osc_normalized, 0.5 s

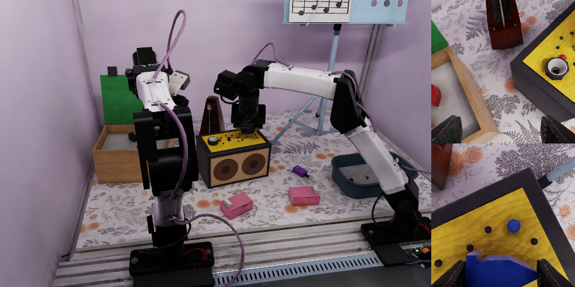R 362 37 166, 49 -15 -86, -25 -97 3, 41. L 303 265 266, 66 -36 -66, -56 -82 -11, 49. Camera -568 289 688, 84 -13 -52, -15 -99 1

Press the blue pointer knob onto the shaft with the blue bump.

[-0.002, 0.000, -0.003, 0.000, 0.000, 0.000, 0.26, 0.000, 0.000, 0.000, 0.000, 0.000, 0.000, -0.06]
